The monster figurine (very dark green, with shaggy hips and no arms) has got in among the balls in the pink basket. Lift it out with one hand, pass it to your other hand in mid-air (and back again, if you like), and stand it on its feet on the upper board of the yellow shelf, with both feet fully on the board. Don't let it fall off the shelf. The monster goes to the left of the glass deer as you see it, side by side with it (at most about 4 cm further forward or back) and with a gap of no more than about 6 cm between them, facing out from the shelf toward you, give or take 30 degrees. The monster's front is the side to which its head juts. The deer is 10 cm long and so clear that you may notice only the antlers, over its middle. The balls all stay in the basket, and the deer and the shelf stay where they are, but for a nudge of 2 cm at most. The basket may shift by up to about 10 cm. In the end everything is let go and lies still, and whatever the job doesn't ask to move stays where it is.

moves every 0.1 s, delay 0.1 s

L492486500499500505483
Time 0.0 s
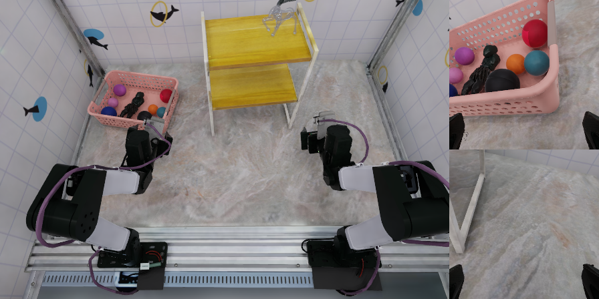C560 R568691378504541591598481504093 L427690378490539592592539494093

L484471500497500510483
L478462494493501516490
L474457491490503519500
L475475497480505518500
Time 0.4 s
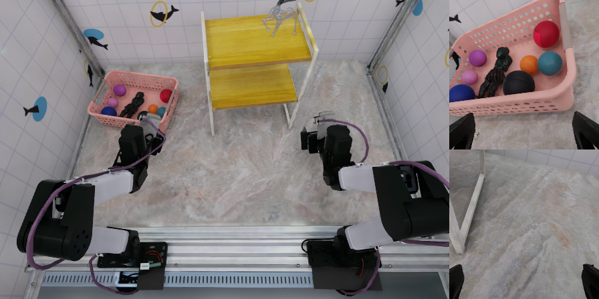C560 R568691378504541591598481504093 L423681377485540591589546494076

L477496504470506516500
L479502522465509510500
L480502534464511504500
L478506545463511496500
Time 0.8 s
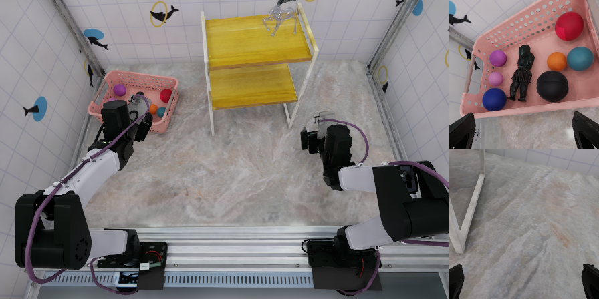C560 R568691378504541591598481504093 L414672383481555582581555482076

L478510549463510489500
L481526546464507483500
L485540539464504479500
L491554525466501478500
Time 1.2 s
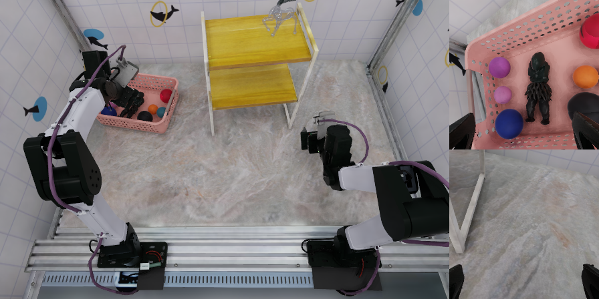C560 R568691378504541591598481504093 L403671407490576564584541465076

L496559516469499478500
L500559502472497480500
L501554498475495481500
L502547492479495483500
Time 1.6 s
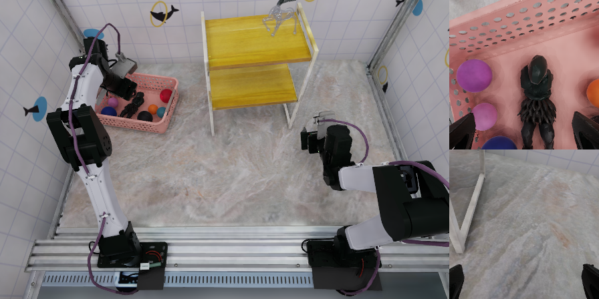C560 R568691378504541591598481504093 L399687419503590543589517458076

L502541490483495485500
L508540489487496489500
L514540495491498492500
L515540495492499494500
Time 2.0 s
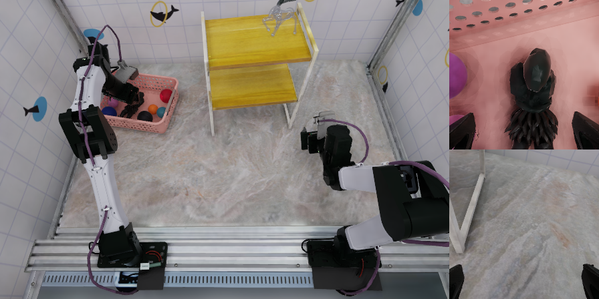C560 R568691378504541591598481504093 L398699419510594532592503461076

L513544493492499495500
L510533496494500496500
L506519501497500498500
L505509503
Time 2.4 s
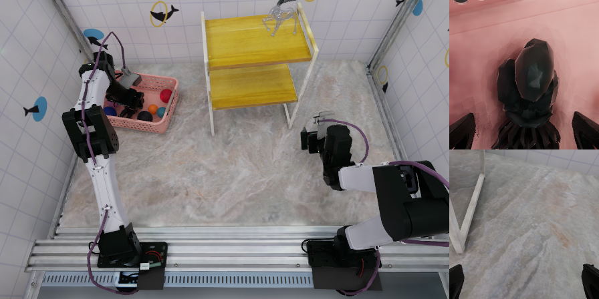C560 R568691378504541591598481504093 L399707418512595528592500461076

L504504504
L505504503
L505505502
L505506501
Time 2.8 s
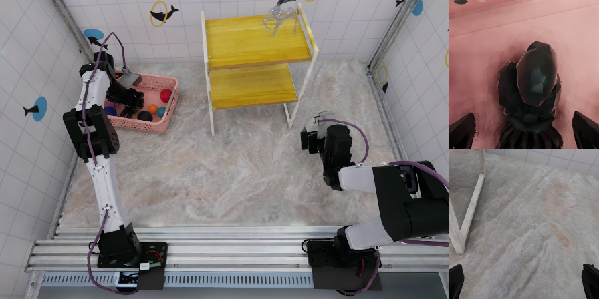C560 R568691378504541591598481504093 L398707419511595529592500461076

L505506501
L505506500
L505506498
L504504497
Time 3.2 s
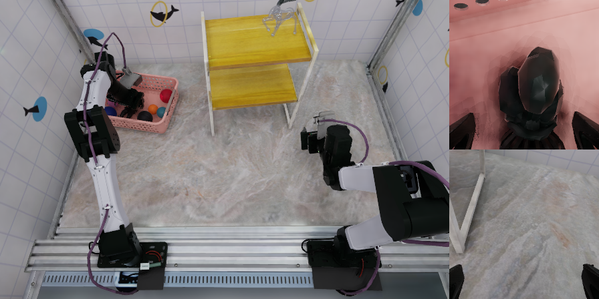C560 R568691378504541591598481504093 L399707420511595529592501462076

L503502497
L502501497
L501501497
L501501497
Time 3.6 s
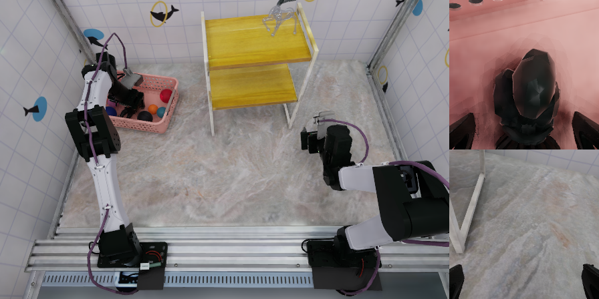C560 R568691378504541591598481504093 L399708420512595529592500462076

L500501498
hold
R493488504502498499500 L500501499500500500460
R486476508504496498500 L500501499500500500460
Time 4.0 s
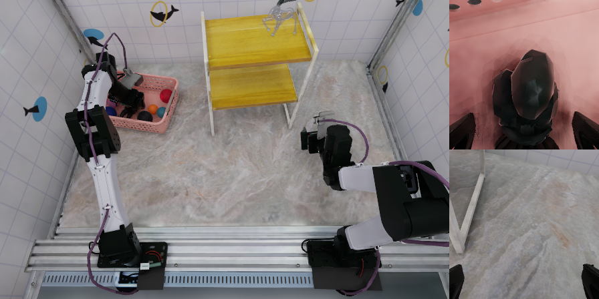C560 R568691378504541591598481504093 L400708420513595529592499462067

R479470507505493497500 L500501499500500500460
R475462507507492496500 L500500498499500500464
R472458504509491495500 L500494495499500500467
R469459502508489493500 L500488493499500500467
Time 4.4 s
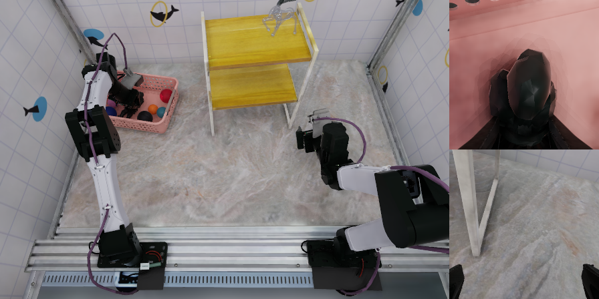C560 R562687378498540592597480511093 L400708420513595528592499461035

R466457498508488492500 L500483493500500500467
R464453496508487492500 L501478492
R460451491509485492500 L500467493501501501490
R459451489509484492500 L500455495503501502490
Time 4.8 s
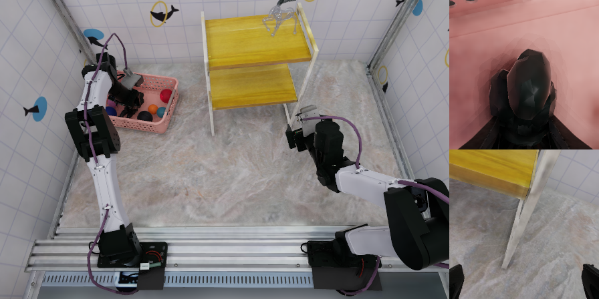C560 R550678376487536592593473524093 L400708419513595528592499461035

R457453487510483492500 L500441493505501502490
R456454486510482493500 L499427493507501502490
R456447487515483495500 L502419496510501502490
R456439488519483497500 L506416497511501501490
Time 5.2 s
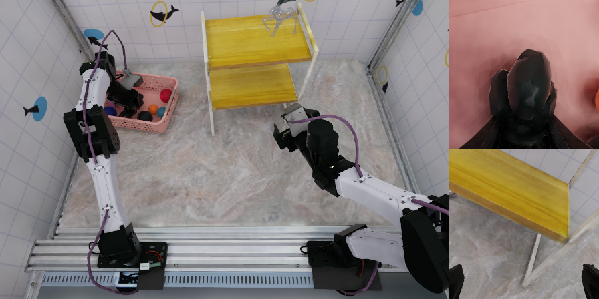C560 R539669372475531592587465536093 L401706415514596523592495462035

R454444490519482497500 L511430487506499499490
R453450491518482497500 L516445478501498497490
R452450491520482498500 L528441473501493493490
R451448490522482498500 L538433470502489491490
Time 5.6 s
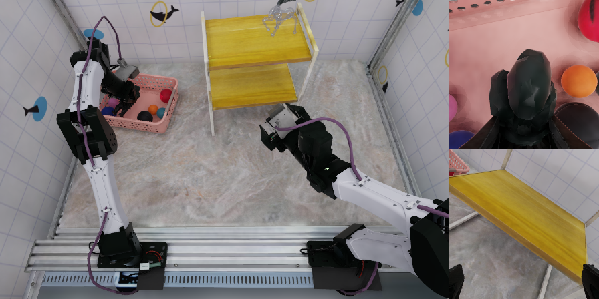C560 R524659367459522588576455547093 L403691412515596525593495463035

R452446489523482500500 L547421465503485488490
R452443487525483501500 L552412464505482486490
R453440485527483503500 L553412461507480484490
R453440483528483504500 L551417459506478483490
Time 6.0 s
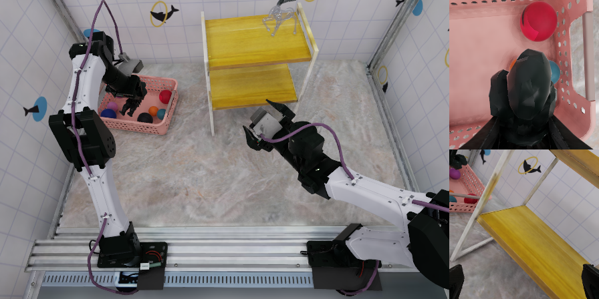C560 R510652364444512582565445552093 L418675402522594526596485475035

R454439480529483505500 L550422460507477481490
R455438477530484506500 L549423464508476479490
R457438473531484507500 L550425463508475476490
R459439470532485508500 L550423463508475474490
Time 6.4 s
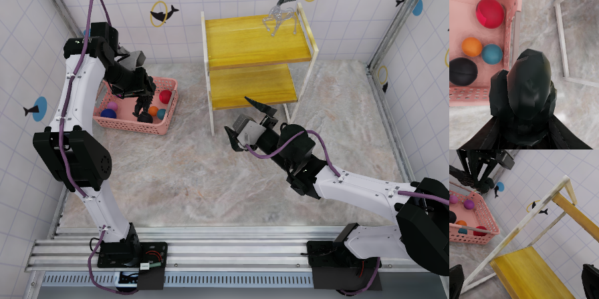C560 R498644359433498574557435551093 L432658389529591531596472492035

R466445470530487508500 L549422465507474471490
R472451470527489508500 L548420468506473469490
R480457472524491508500 L542425472505474469490
R484461474521492508500 L537430474504476469490
